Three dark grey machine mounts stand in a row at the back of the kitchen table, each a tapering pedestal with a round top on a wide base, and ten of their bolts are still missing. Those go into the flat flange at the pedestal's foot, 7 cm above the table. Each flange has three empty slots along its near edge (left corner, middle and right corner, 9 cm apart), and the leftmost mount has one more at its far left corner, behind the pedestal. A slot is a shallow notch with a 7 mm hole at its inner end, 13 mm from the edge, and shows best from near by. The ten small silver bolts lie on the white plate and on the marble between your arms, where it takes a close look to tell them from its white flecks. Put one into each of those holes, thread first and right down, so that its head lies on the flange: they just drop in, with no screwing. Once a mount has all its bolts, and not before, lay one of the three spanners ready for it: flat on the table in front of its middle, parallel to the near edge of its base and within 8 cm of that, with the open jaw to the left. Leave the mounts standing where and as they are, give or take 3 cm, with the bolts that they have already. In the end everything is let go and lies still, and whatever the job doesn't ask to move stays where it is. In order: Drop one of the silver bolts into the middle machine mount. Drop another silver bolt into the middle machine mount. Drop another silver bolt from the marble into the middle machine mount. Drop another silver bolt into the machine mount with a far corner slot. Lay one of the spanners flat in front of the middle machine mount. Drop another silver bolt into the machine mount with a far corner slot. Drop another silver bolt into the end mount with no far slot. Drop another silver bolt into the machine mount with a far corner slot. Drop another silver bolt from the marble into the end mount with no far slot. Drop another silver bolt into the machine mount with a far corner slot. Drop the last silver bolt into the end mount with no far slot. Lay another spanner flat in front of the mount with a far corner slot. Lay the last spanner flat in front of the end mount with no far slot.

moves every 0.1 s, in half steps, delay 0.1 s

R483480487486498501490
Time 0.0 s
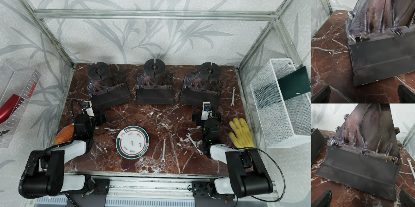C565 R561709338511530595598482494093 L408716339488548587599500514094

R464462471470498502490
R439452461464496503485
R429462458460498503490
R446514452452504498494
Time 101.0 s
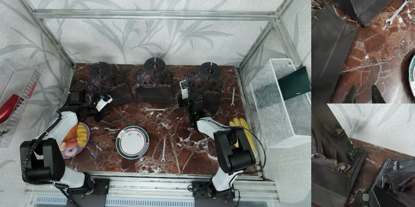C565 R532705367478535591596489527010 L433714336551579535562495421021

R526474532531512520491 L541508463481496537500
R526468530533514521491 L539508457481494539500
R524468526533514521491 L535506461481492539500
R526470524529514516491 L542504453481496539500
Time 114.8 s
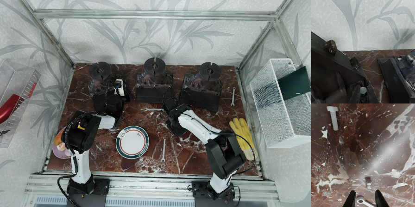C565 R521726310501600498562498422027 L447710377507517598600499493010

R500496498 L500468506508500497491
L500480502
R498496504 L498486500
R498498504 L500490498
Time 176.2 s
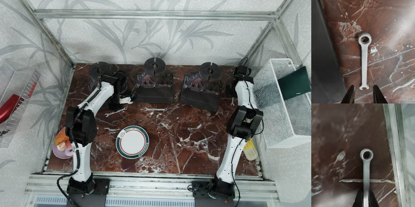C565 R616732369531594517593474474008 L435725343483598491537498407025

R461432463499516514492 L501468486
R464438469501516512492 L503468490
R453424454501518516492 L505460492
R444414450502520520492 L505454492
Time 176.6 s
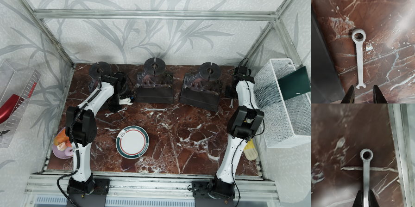C565 R613732364526596511593478469008 L434725341482598488536496407025

R445412454503518516492 L504452494506498498500
R439406453507524519492 L504446494508498499500
R439406453509530519492 L506442494508498499500
R445412458511528519492 L506444496510498497500
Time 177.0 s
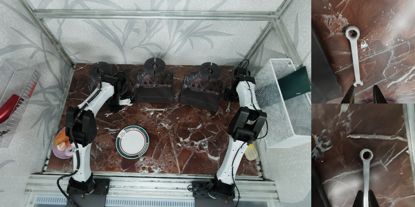C565 R605728355517598505591486460008 L434724340481597487536494407025

R445414454511536517492 L506440496510498497500
R444418452513542517492 L506438494510498497500
R438422449513550515492 L506444496510498497500
R435422455513554511492 L506452498510496497500
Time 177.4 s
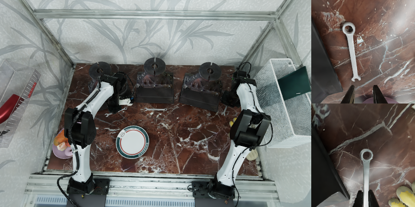C565 R597724345508600501583494444008 L435721338481597487535495407025

R434424465516558505492 L506458502510496497500
R436430469516560501492 L504462502510496497500
R434434473514560495492 L504462502510496497500
R436434477515562489492 L504462502510496497500
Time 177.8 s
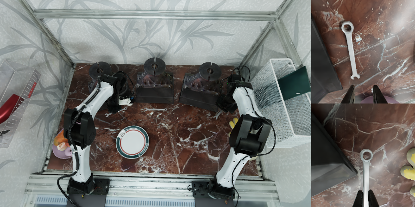C565 R586721337505600499566496425008 L435720338481598488536495407025

R435436481515562483492 L504466502508498497500
R437438481516562479492 L504480500
R441444485514564477492 L502496500
R443450490514566477492 L502504502
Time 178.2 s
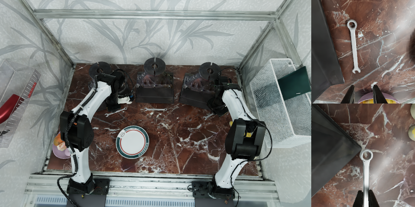C565 R573719334511599498544493411008 L435715338483598491537498407025

R444462496512566479492 L502504502
R446472498507566481492 L502504502
R451490508503566482492 L502504504
R456506519501566484492 L500504504
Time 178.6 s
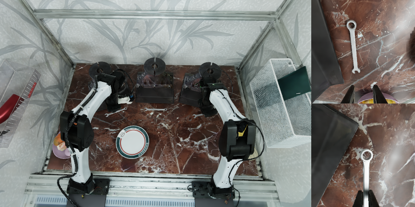C565 R562719335516599497518494402008 L435715338483598491537498407025

R466520522497564484492 L500504504
R477520518495558486492 L500504502
R487508517497548486492 L500504502
R495498512497540486492 L500504502
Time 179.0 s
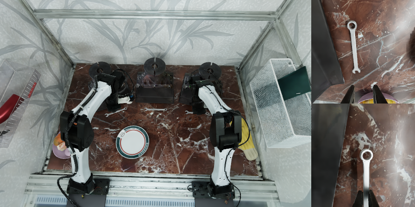C565 R556729339518598489490490401008 L435715338483598492537498407025

R497490508497532486492 L500504502
R498486506497526488492 L500506500
R500486502495520488492 L498506498
R502480496495514488492 L498508498
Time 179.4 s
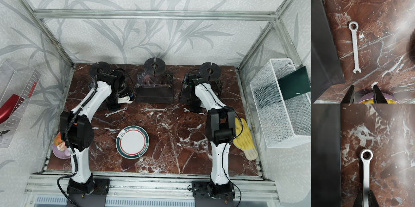C565 R555732342519597485476490403008 L435714339483598492537499407025

R503486492497510490492 L498506498
R503490490497506492492 L498506498
R503492490496502494492
R505498490496502494492
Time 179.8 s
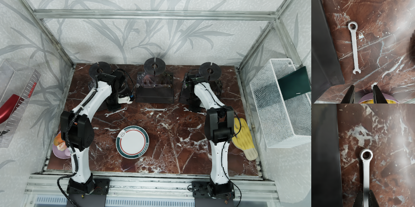C565 R555732342519597484473490404008 L435715339483598492537498407025

R505502490496502494492
R505502490496502494492
R505502490496502494492
R505502490496502494492
R505502490496502494492
R505502490496502494492
R505502490496502494492
R505502490496502494492
R505502490496502494492
R505502490496502494492
R505502490496502494492
R505502490496502494492
R505502490496502494492
R505502490496502494492
R505502490496502494514
R505502490496502494513
R505502490496502494511
R503498488494500494500
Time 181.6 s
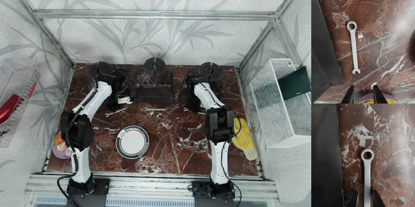C565 R555733343520597485472491404020 L435715338483598491537498407025

R503498488494500494500
R503498488494500494500
R505492488494500494506
R505486488494500496506
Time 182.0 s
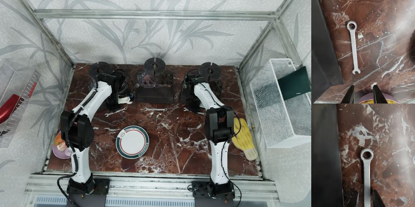C565 R555733342520597485472491405022 L435715338483598491537498407025

R505466490496500496505
R505448492
R502434498
R498422506
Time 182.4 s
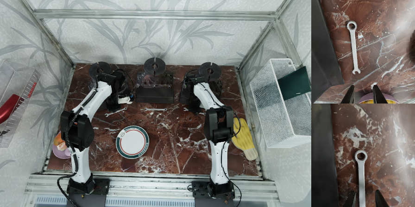C565 R555730341521596482471488405027 L435715338483598491537498407025

R493418508
R492422503
R496442496
R501460490
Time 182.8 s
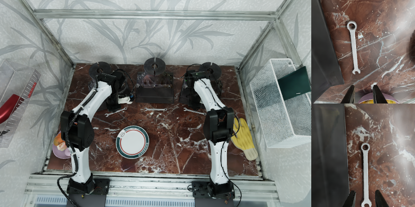C565 R553722344520597485471491405027 L435715338483598491537498407025

R505472486
R505474492
R504476496
R502476498
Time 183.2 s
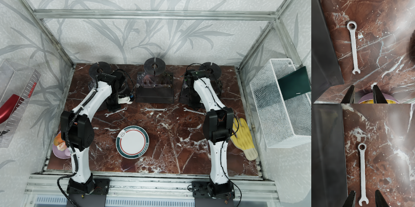C565 R553721342521596482471488405027 L435715338483598491537498407025

R502478502
R502480502
R502486502
R502492500
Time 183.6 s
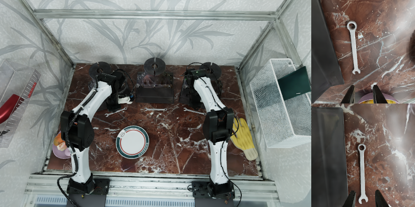C565 R553719342522596482471489405027 L435715338483598491537498407025

R500492502
R500492502
R500494502
R498494502
R500494502
R498494502
R500494502
R500494502
R500494502
R500494502
R500496502
hold
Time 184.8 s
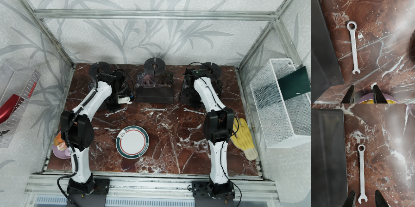C565 R554718342522596483471489405027 L435715338483598491537498407025

hold
hold
hold
hold
